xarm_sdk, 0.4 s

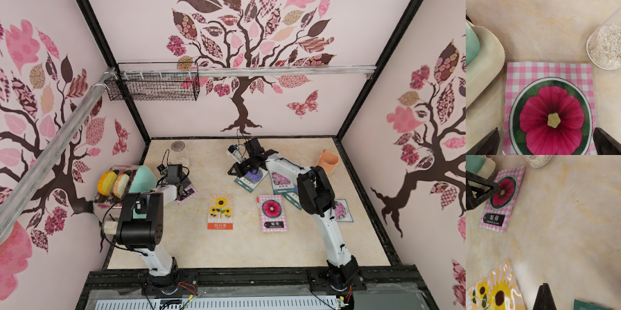R 443 82 75, 8 76 -65, 75 -47 -46, 0. L 405 350 38, 59 28 -76, 60 -78 18, 87. Camera -129 73 881, 65 -1 -76, -2 -100 -1
right.set_servo_cartesian([443.0, 82.2, 75.2, -144.8, -37.7, 34.5])
right.set_gripper_position(0)
left.set_servo_cartesian([404.6, 349.7, 37.9, 166.9, -38.7, 45.5])
left.set_gripper_position(790)

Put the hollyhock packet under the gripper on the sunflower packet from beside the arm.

right.set_servo_cartesian([444.7, 83.0, 76.1, -144.6, -38.0, 34.4])
left.set_servo_cartesian([403.3, 359.5, 24.0, 168.0, -39.8, 46.9])
left.set_gripper_position(799)
